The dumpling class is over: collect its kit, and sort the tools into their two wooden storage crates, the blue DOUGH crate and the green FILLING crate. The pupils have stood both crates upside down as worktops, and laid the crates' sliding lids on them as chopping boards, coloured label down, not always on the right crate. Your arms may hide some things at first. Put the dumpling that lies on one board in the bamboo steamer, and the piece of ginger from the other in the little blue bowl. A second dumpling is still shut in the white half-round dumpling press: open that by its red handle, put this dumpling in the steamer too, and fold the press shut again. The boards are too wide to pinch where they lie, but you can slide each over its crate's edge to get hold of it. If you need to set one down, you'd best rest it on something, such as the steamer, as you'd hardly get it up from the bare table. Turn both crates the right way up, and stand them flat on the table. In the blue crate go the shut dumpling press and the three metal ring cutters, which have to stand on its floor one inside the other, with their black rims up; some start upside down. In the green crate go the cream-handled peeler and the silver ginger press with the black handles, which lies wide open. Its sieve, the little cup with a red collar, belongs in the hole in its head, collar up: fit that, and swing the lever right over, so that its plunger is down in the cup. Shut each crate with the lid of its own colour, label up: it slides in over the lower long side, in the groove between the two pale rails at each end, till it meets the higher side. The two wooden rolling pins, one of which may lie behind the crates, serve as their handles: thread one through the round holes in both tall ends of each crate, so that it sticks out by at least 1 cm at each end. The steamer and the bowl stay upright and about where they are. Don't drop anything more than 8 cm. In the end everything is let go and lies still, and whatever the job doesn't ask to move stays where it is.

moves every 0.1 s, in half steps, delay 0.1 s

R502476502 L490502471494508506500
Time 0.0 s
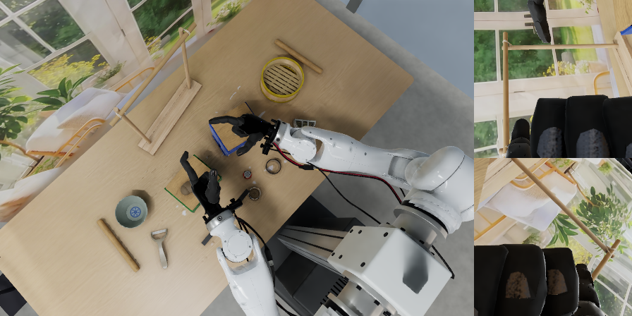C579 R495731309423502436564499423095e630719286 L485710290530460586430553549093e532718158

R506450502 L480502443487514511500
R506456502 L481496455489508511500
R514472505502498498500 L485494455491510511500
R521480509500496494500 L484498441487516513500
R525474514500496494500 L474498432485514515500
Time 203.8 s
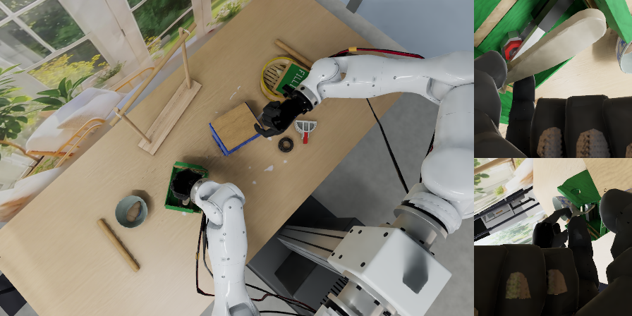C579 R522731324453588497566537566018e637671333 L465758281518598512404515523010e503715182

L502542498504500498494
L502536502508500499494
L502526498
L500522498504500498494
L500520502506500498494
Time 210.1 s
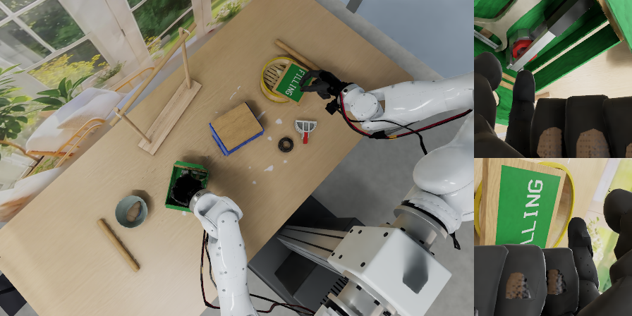C579 R560743362400505505493434425021e657659324 L465757281522593530404514525015e507716174

R519502517469516510500
R523500521469516510500
R527500524469516512500
R527502524471516512500
R531504524471516512500
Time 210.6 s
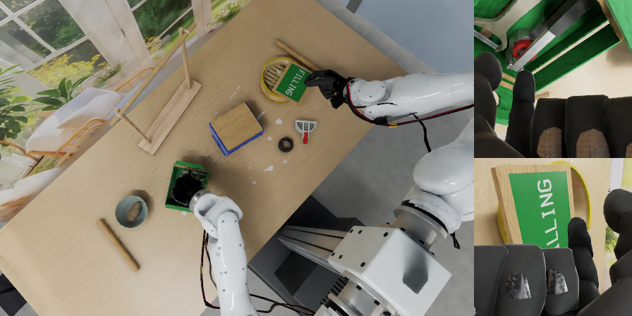C579 R566745367402498520492412452021e659654323 L465757281522593530404514525015e507716174

R532502526469516514500
R536504528471516512500
R536504526471516512500
R523504515484510507500
R521502515486508505500
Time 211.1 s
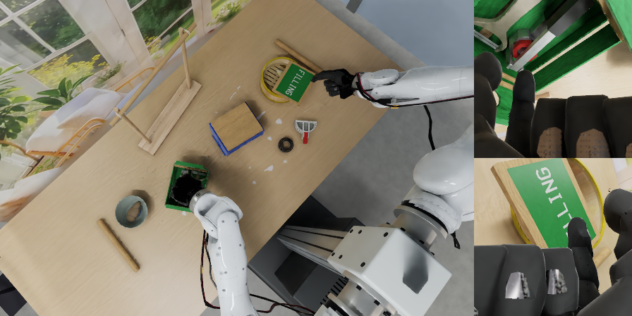C579 R573746371406494533497404473021e660651322 L465757281522593530404514525015e507716174

R521504513479510509500
R525504520484510507500
R515502513492506503500
R513500509492504503500
R513502509488506505500
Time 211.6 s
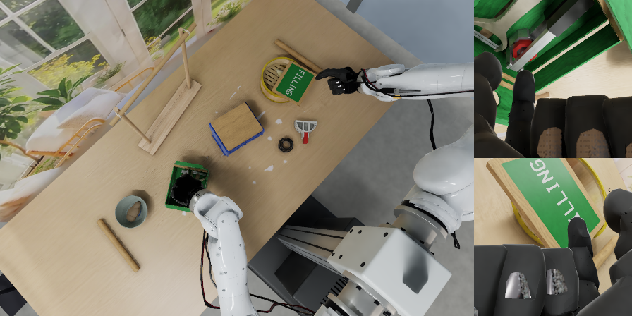C579 R576747373408493539502401487021e660650322 L465757281522593530404514525015e507716174

R517502511490506505500
R515502511490506505500
R517504511488506503500
R513502509492504501500
R508500506
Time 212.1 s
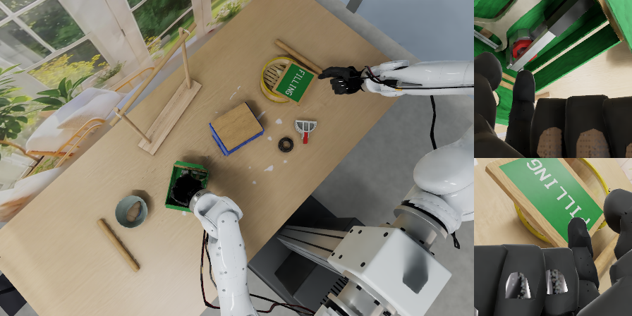C579 R580747376411494544506400497021e660650321 L465757281522593530404514525015e507716174

hold
hold
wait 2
R515520487500498504500
R528538472499494508500
R530556468498494504500
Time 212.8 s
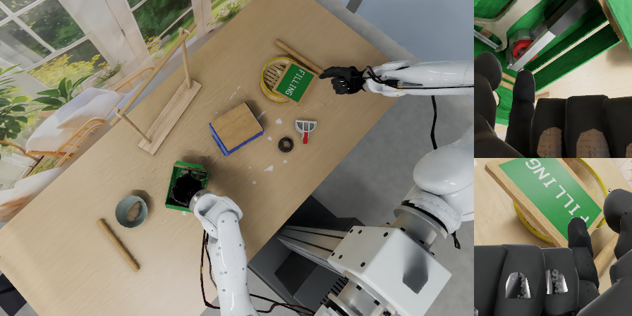C579 R582750373410490543510401497021e660652322 L465757281522593530404514525015e507716174

R524554475498496502500
R504550492500500498500
R492552505500504494500
R473542514500506494500
R467532520502506496500
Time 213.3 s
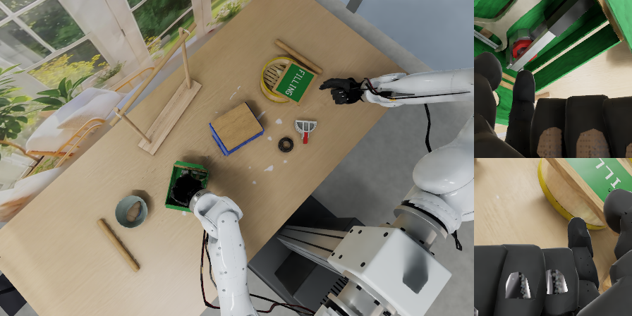C579 R583763372410493544507400498021e657659323 L465757281522593530404514525015e507716174

R475516514
R477506513
R475502516
R469498516
R481498511
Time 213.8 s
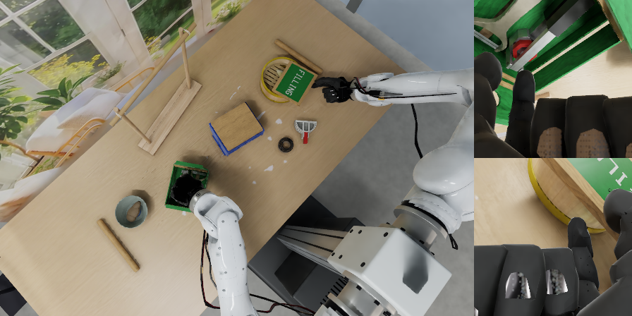C579 R576766375411493545506400497021e654665325 L465757281522593530404514525015e507716174

R486498507
R488500507
R484500507
R483500509
R484498507
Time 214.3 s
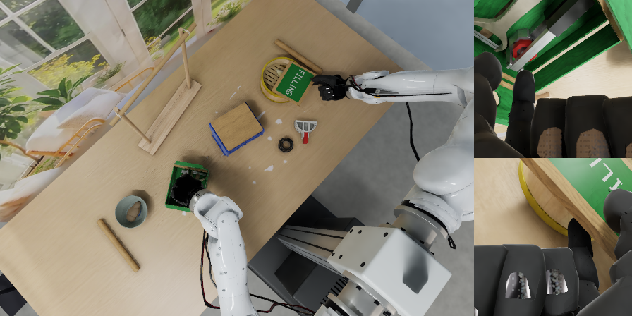C579 R573766377411493545506400497021e653667325 L465757281522593530404514525015e507716174

R486498507
R490498505
R494500502500500498476
R498500502500500498476
R496498498
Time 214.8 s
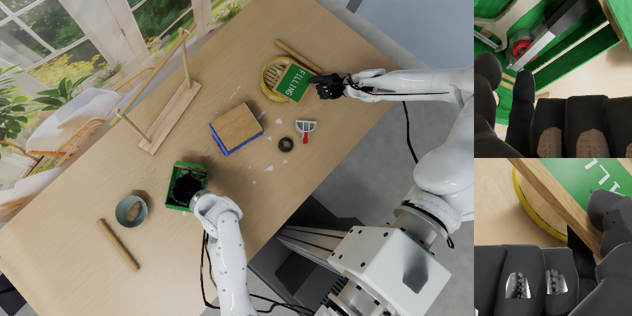C579 R572766378411494545505400497006e652668325 L465757281522593530404514525015e507716174

R496498498
R496498498
hold
hold
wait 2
R496474496 L509478487496514496511
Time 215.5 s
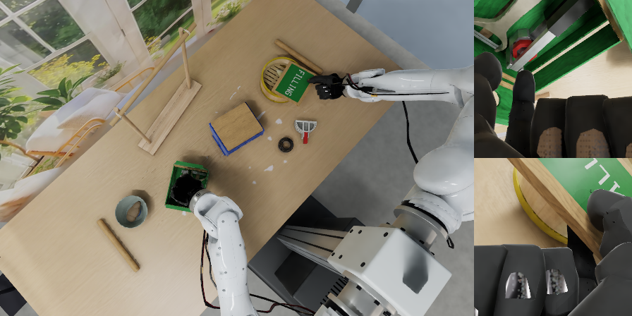C579 R571765378411494545506400497006e653666325 L465757281522593530404514525015e506715173

R495450490498500502497 L518456473493528492511
R484436471496500508497 L514440465493534492516
R477438452493500510497 L516438465493534492512
R472446442491498509497 L512446469492530494516
R471452444492498507497 L508454474494524494512
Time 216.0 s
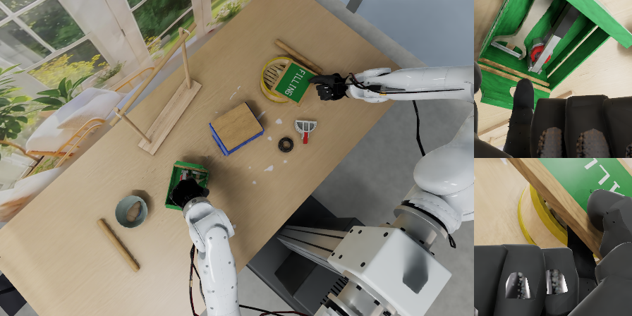C579 R568752370411491545510401501006e657659324 L472745273537592514417526550040e500710166

R471454446494498508497 L508458476494522494506
R482470467496498506498 L501472486496514498500
R480482463498494504498 L503472486496514498512
R473484448498492502498 L511468479494520494511
R464482434498490502498 L508460476494522496505
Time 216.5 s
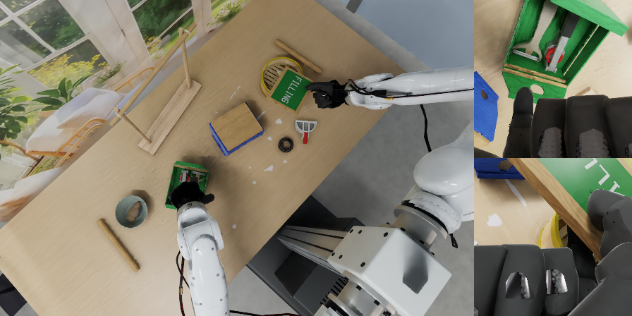C579 R562745358410489543514401505006e658654323 L475738269544590503429533562055e495705163

R464490436500488500498 L508460476494522496512
R464498436500488500498 L508460476494522496512
R460502433500486500498 L508462476494522496505
R473504454498490500498 L503474486496514498500
R475504454498490498498 L503474486496514498512
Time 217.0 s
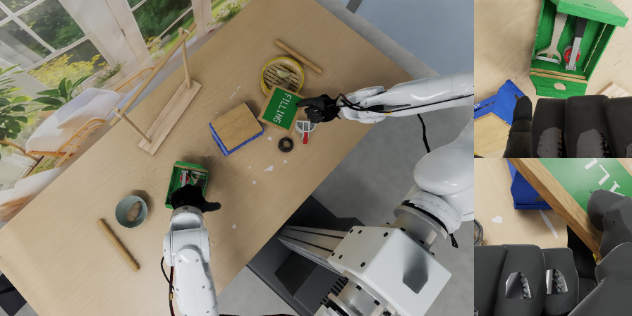C579 R553744344406489533514401506006e658657323 L478729264548587490444539573066e490700162

R471506446500488496498 L509468479494520494512
R460504431500486500498 L506462476492520494506
R475502454500490500498 L499476484494512498500
R475504454500490500498 L497478484496512498511e478472495
R469506444500488498498 L503474478494518494511e474466494
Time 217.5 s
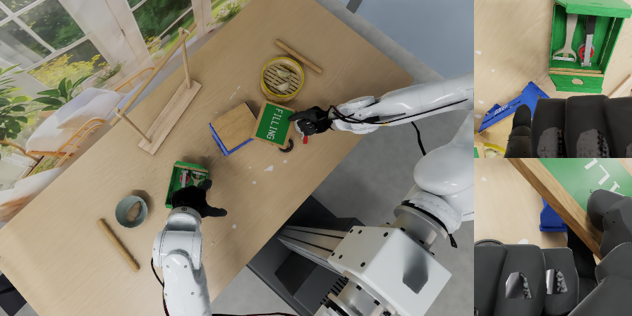C579 R546745332403491524511401505006e655661325 L482721259550584478459545579083e486697163

R462504429498486498498 L502468476492520496505
R477502454500490498498 L499480484494512498500
R475502454500490500498 L494494494
R469506444500488498498 L494502496e489476489
R462504429500486498498 L494504496e487472487
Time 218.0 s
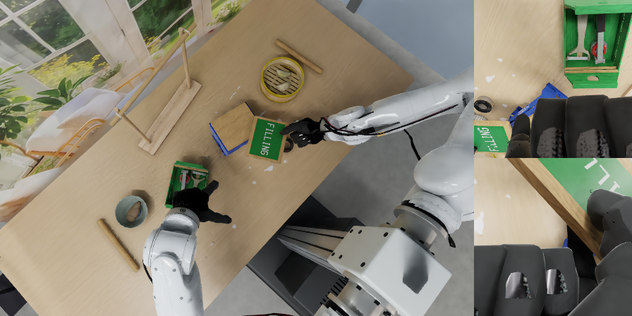C579 R538746317401493513508400505006e651669326 L483717257549582471468548582088e483692163

R475502454500490500498 L492504496
R475502454498490500498 L494502498
R469506446500488498498 L496502498
R464506434500486498498e476552494
R477504454500490498498e486538493 Le491480491
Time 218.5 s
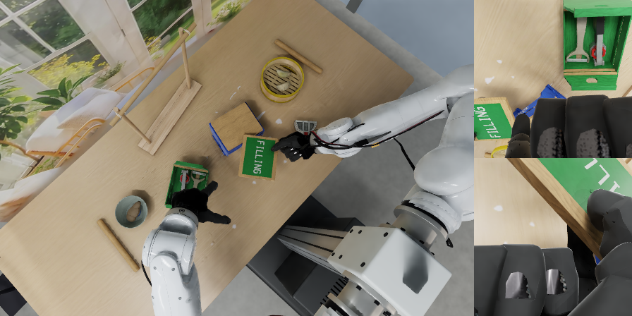C579 R530747304400494503506400505006e645678326 L483717256549582471468548581088e482689161

R475504456500492500498 Le490480493
R467508446502488498498
R462512433500486498498
R474510460500492500498
R474518466500496500498
